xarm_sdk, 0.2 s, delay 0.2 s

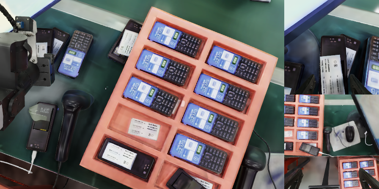R 277 -248 322, 48 -2 -88, -2 -100 1, 93. L 465 300 35, 60 18 -78, 29 -96 0, 59. Camera 282 -24 815, 23 8 -97, 34 -94 0
right.set_servo_cartesian([276.8, -247.8, 321.7, 179.2, -28.4, -0.6])
right.set_gripper_position(850)
left.set_servo_cartesian([465.5, 299.7, 35.3, -179.9, -38.7, 16.8])
left.set_gripper_position(535)

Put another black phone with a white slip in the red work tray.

right.set_servo_cartesian([276.7, -247.7, 321.7, 179.2, -28.4, -0.6])
left.set_servo_cartesian([465.8, 298.8, 37.9, -179.9, -38.7, 16.8])
left.set_gripper_position(330)
